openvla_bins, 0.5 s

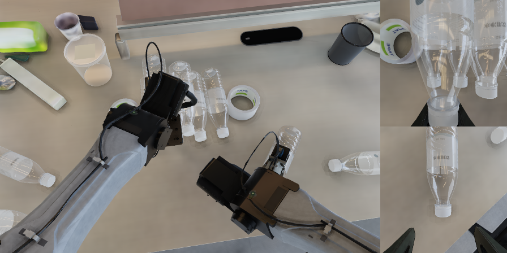R 165 151 597, 36 9 93, 85 37 -37, 74. L -72 11 632, -4 1 100, 99 -11 4, 30. Camera 700, 0 -40 -91

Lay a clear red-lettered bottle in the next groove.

128 128 128 128 128 128 205 127 128 128 128 128 128 40
